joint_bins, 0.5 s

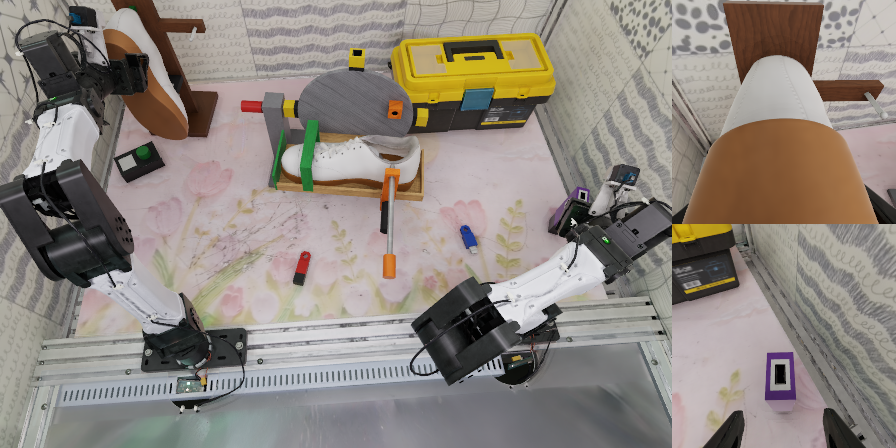R joints -66 34 25 -31 -33 -25, 175 -466 148, 76 -36 -55, -43 -90 0, 57. L joints 20 97 80 -4 27 10, 509 406 285, 93 -16 -32, -16 -99 1, 78. Camera -192 26 833, 48 -2 -88, -7 -100 -2

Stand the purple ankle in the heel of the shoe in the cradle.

128 128 128 128 128 128 160 128 128 127 130 128 128 106
